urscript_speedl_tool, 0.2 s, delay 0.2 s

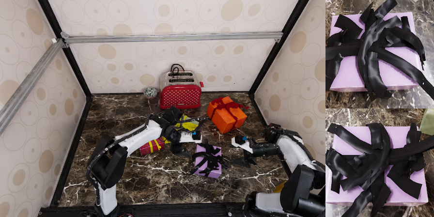R 322 736 344, -73 67 15, 21 1 98, 71. L 126 729 368, 71 68 -19, -25 -1 -97, 71. Camera 877, 0 77 64, 100 0 0

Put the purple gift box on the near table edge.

speedl(in_tool([0.001, -0.001, 0.001, 0.00, 0.00, 0.00]), a=5) # right
rq_move(69) # right
speedl(in_tool([-0.001, 0.002, -0.002, 0.00, -0.02, 0.01]), a=5) # left
rq_move(72) # left
